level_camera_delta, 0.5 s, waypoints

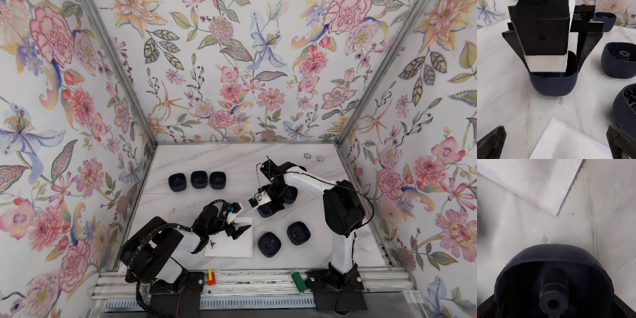R 134 848 423, -21 97 -12, -43 1 90, 84. L 19 824 359, 83 36 43, 46 -1 -89, 96. Camera 910, 0 77 64, 100 0 0

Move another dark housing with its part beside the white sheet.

R498500494499498501490 L500500500500500500501
